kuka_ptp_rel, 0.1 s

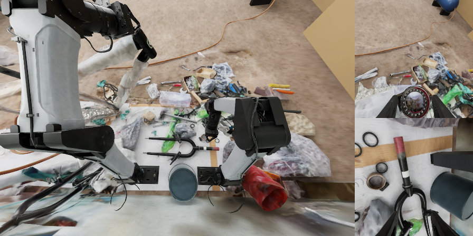R joints 4 118 62 -64 -1 104, 207 -189 174, -50 -3 -86, -85 18 49, 46. L joints 3 114 136 -56 21 -7, 527 173 581, 79 -32 -52, -19 -94 30, 49. Camera 94 1 799, 36 1 -93, 2 -100 -1

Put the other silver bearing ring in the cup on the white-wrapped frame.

R: GRIP(45.5)
L: PTP_REL {A1 0.34, A2 -1.81, A3 -1.28, A4 -0.13, A5 0.33, A6 0.25}
L: GRIP(49.7)
